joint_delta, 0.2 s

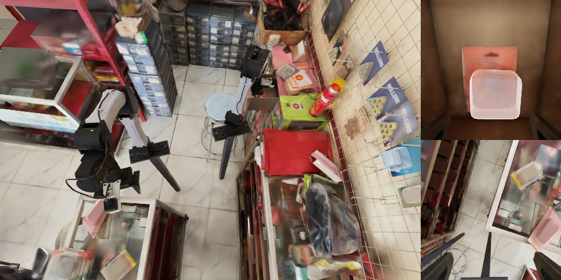R joints -13 76 99 -85 -5 -11, 271 -276 594, 46 -1 -89, -2 -100 0, 92. L joints 138 115 63 -32 11 64, -241 487 246, 5 20 -98, 96 -29 -1, 91. Camera 466 -26 1313, -39 11 -91, 28 96 0

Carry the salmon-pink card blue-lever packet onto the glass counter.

L492525500511479483501
